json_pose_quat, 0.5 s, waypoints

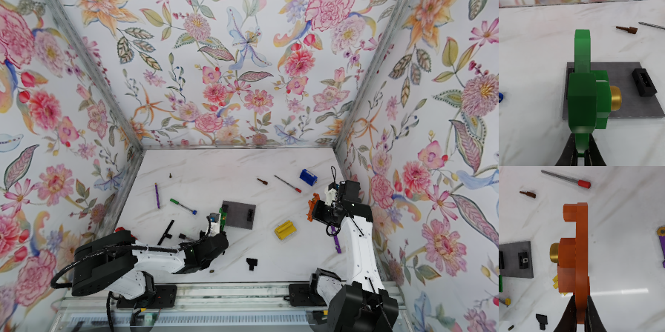R 246 -316 165, 44 23 -87, -24 -90 -36, 8. L 236 61 65, 84 -18 -52, -20 -98 2, 8. Camera -120 -61 901, 64 0 -77, -1 -100 0
{"right": {"position": [0.246, -0.316, 0.165], "rotation": [0.156, -0.952, 0.162, -0.206], "gripper": 0.008}, "left": {"position": [0.236, 0.061, 0.065], "rotation": [0.056, 0.868, -0.082, 0.487], "gripper": 0.008}}

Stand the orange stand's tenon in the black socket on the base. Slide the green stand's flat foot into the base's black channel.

{"right": {"position": [0.288, -0.289, 0.188], "rotation": [0.223, -0.938, 0.092, -0.249], "gripper": 0.000}, "left": {"position": [0.234, 0.070, 0.067], "rotation": [0.043, 0.864, -0.074, 0.496], "gripper": 0.000}}
